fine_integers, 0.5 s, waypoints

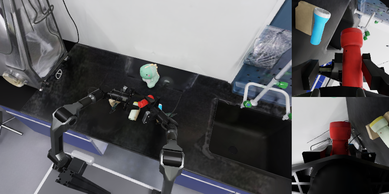R 455 -40 224, 50 86 -7, -44 19 -88, 36. L 439 -9 215, 21 -92 -34, 45 -22 86, 70. Camera -68 -240 1154, 50 19 -84, 35 -94 0
45472,-3973,22403,-14318,8070,-235,3572,43909,-852,21487,18249,5946,-1223,6984

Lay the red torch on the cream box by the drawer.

45402,-3786,22603,-14243,7984,-175,0,42820,-1947,23750,17879,5535,-1520,6994
